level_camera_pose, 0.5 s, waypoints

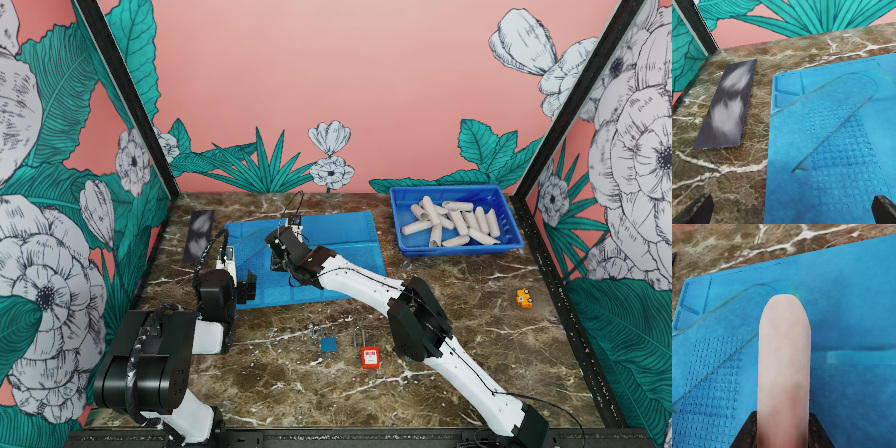R -133 835 579, -33 67 66, 94 32 14, 26. L -268 810 502, -17 43 89, 98 19 10, 96. Camera 891, 1 77 64, 100 -1 0
R467709395467567566594532514026 L433703376483543589598519510096

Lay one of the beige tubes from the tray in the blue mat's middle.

R468717395469569565595530512008
